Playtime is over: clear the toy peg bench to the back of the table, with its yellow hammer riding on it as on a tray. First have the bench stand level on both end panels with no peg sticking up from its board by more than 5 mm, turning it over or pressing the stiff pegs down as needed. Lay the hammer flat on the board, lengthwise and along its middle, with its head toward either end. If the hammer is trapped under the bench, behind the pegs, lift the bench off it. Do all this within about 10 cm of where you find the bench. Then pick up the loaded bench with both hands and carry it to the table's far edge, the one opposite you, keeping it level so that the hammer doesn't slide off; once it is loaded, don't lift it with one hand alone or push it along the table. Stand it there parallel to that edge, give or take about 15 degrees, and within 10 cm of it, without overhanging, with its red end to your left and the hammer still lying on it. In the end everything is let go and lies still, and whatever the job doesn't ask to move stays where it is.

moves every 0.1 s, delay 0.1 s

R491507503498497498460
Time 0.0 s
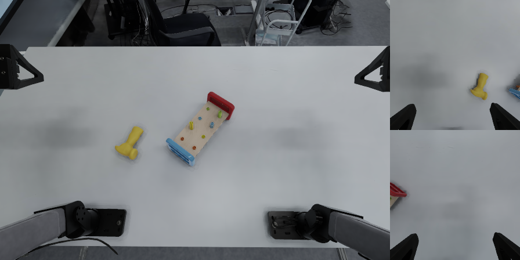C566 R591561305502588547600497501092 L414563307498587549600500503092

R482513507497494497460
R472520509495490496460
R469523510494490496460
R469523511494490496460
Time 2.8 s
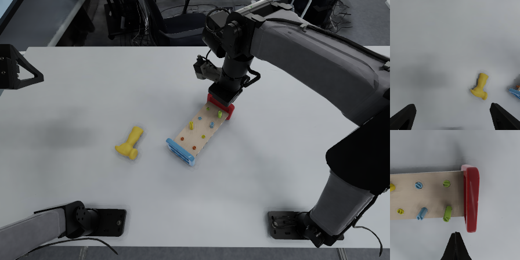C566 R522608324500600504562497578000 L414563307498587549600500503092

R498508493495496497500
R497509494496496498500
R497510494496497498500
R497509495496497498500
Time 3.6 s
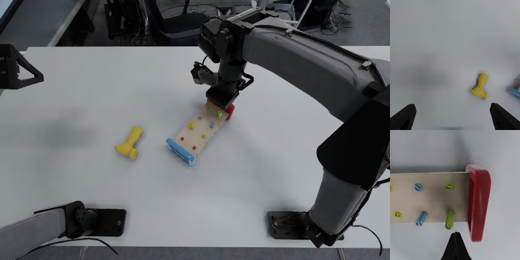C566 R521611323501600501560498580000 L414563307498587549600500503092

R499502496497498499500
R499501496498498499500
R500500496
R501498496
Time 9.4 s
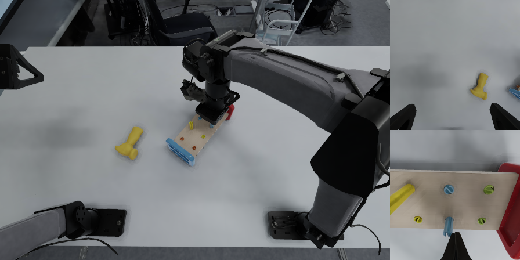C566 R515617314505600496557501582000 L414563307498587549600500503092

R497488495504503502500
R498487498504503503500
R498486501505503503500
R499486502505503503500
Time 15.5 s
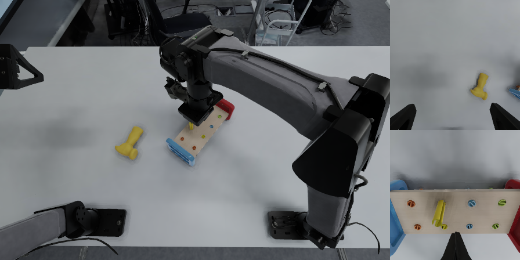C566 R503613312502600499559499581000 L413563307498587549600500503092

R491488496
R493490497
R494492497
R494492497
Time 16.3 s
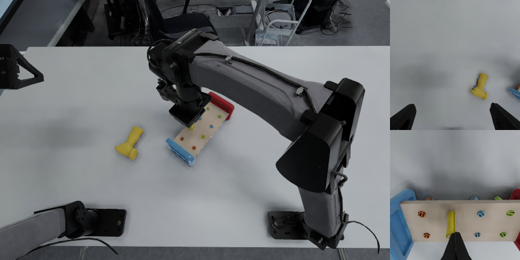C566 R498614311503600499559499581000 L413563307498587549600500503092

R496489497
R497489497
R497489497
R497489497
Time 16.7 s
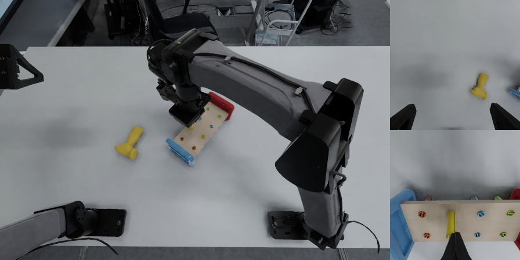C566 R497614311503600499559499580000 L413563307498587549600500503092

R498490497
R501493499
R503497500
R503498500
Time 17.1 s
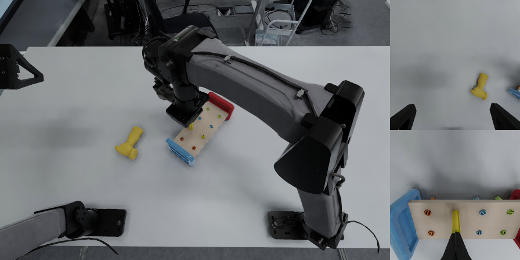C566 R496611310502600500559499581000 L413563307498587549600500503092

R502500501
hold
hold
hold
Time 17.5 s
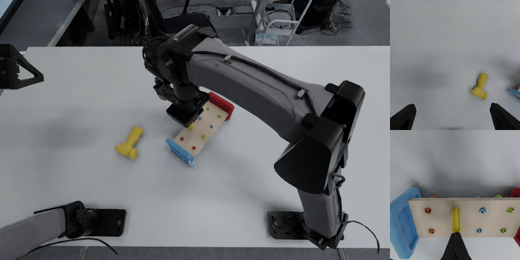C566 R496611310503600500559499581000 L413563307498587549600500503092

R499503501
R498506502
R498509503
R498511503
R497514503501500501500
R497517504
R497520503
R497520504
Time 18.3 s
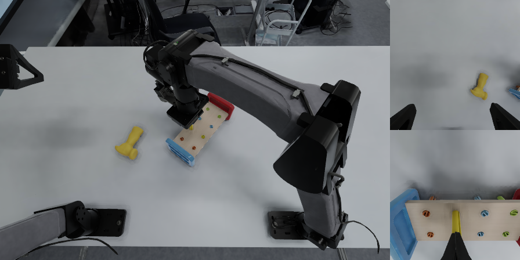C566 R496614310503600499559499581000 L413563307498587549600500503092

R497523503
R498525503
R498524503
R498523503
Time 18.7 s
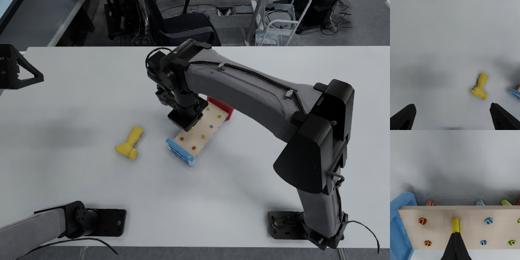C566 R496619310504600499559499581000 L413563307498587549600500503092

R498521503
R498518503
R499517502501500502500
R500517501501500501500
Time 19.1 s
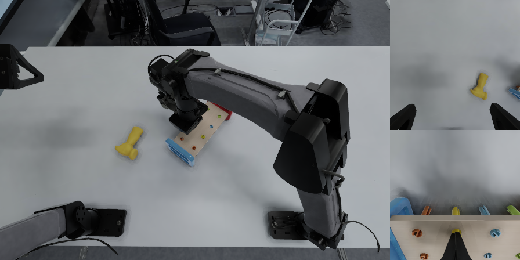C566 R496623310504600499559499581000 L413563307498587549600500503092

R500514501
R501513501
R503513499499500500500
R504513498499500499500
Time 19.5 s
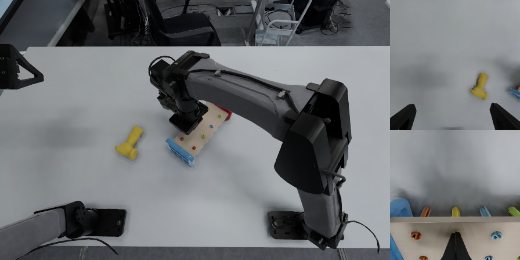C566 R496624310503600499559499581000 L413563307498587549600500503092

R507509495498500498500
R509504494497500497500
R506492496498499498500
R505481498499499499500
R506469505
R506462512501500502500
R507474510
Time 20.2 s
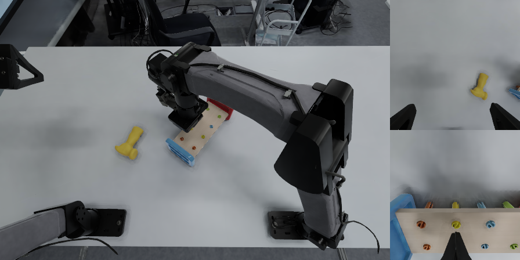C566 R496617311502600500559499581000 L413563307498587549600500503092

R511491503
R509501497497498497500
R505502497498497498500
R503502498499497499500
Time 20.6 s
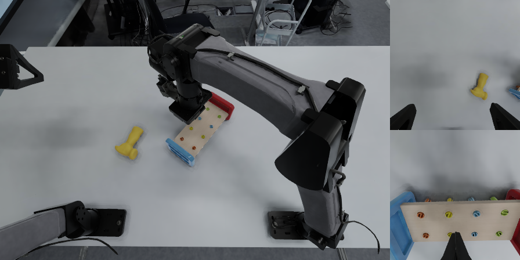C566 R498612313502600500561499580000 L413563307498587549600500503092

R502502499
R502502500
R501502500
R501502500
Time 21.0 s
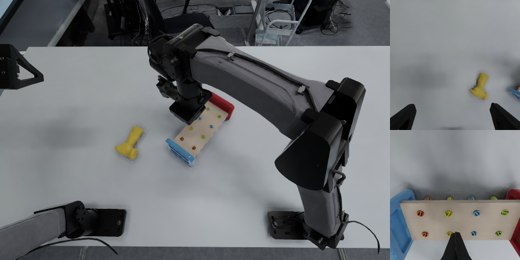C566 R498612313502600500559499581000 L413563307498587549600500503092

R501502500
R501502500
R501502500
R501502500
R501502500
hold
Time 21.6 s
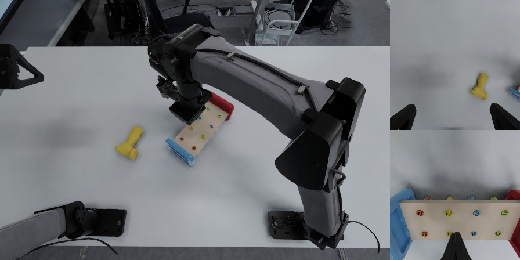C566 R498613312502600500558499581000 L413563307498587549600500503092

hold
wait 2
R511498505499499499540
R522496511498497499540
R529490520499497500538
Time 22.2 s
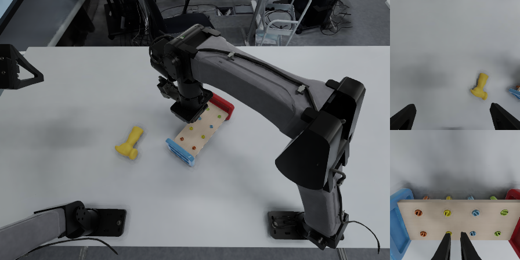C566 R498613313503600499558499581014 L413563307498587549600500503092

R531483525501497502513
R524479523502496503507
R522480524503497504500
R521480526504497504500
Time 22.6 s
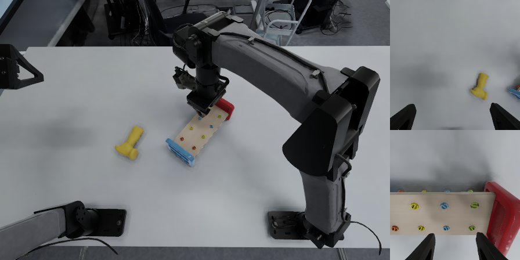C566 R510613322504600498559500581051 L413563307498587549600500503092

R522484526504498504500
R523490529505499504500
R521497529505500504500
R511498523505499504500
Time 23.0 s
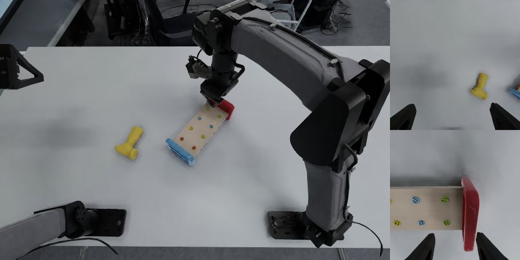C566 R518611329502600499559500580052 L413563307498587549600500503092

R502508513504499503500
R496516504502498501500
R495520501
R493510504503498502500
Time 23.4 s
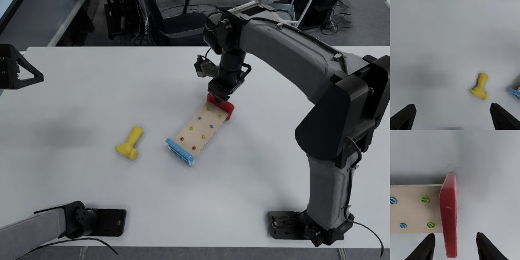C566 R524614333502600499561500579052 L413563307498587549600500503092

R492507506503498502500
R492504506504498502500
R493507504503498502500
R494509502
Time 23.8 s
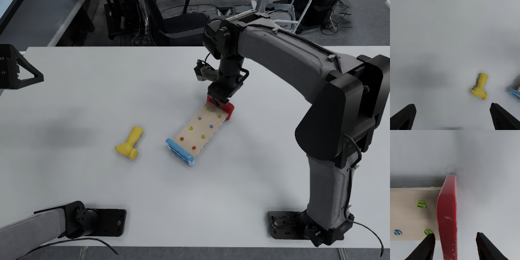C566 R524619333503600498560500580052 L413563307498587549600500503092

R493507503502499501500
R493505504502499501500
R493506504
R493506504
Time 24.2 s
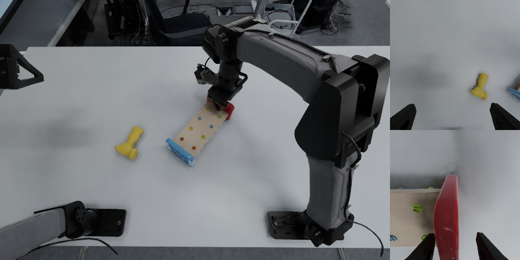C566 R524622332503600497560501580052 L413563307498587549600500503092

R493504503
R493502504
R494501503
R494500503
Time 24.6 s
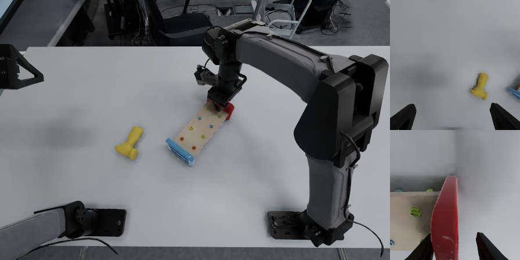C566 R524623332503600497560501580052 L413563307498587549600500503092

R494500503
R494500502
R495500501
R496500501
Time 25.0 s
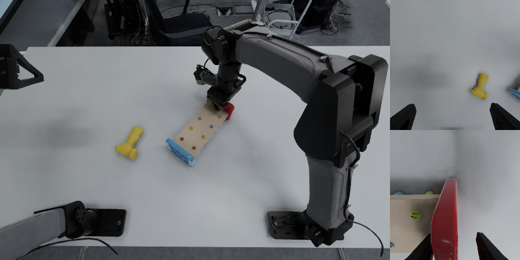C566 R523623333503600498560500580052 L413563307498587549600500503092

hold
hold
hold
hold
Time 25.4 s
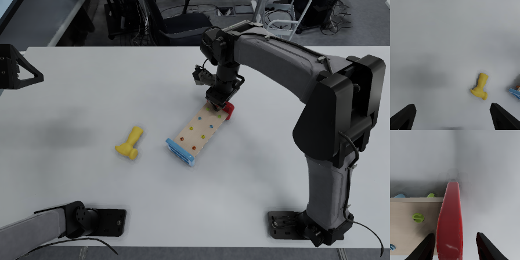C566 R522624333502600498559500580052 L413563307498587549600500503092

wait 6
R500499500500499500460 L500500500500500500478
R499499500500499500460 L500500500500500500478
R499499499500499500467 L500500500500500500488
R499499499501498500484
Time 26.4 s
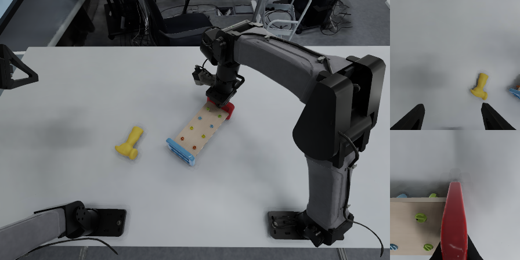C566 R522624333502600498559500580016 L413563307498587549600500503071

R499499499501498500484
R500499499501498500484
R499496499
R499494499501496500490
R499487498500488499490
R498480497500480499490
R495478496500475499490
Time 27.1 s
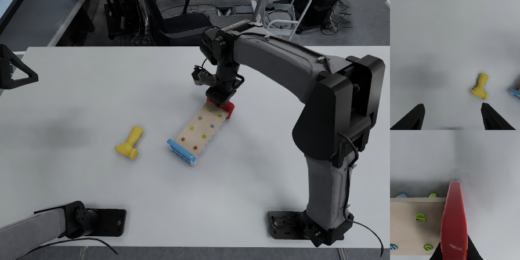C566 R522623333502600498558500582016 L413563307498587549600500503070

R495479493498472499490
R494485489497471499490
R493491487496470498490
R493494485496470498490
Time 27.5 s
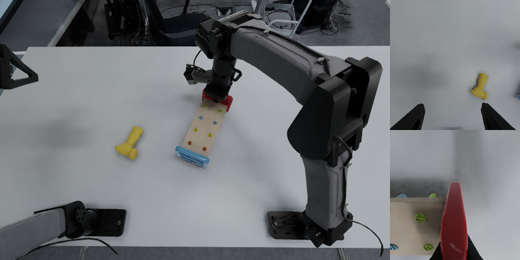C566 R518619335502600502533497594016 L413563307498587549600500503070

R491493485496470498490
R490492485497470499490 L506509505503502501500
R489491485497470499490 L511517510505504502500
R490492484497473499490 L517528508505506502500
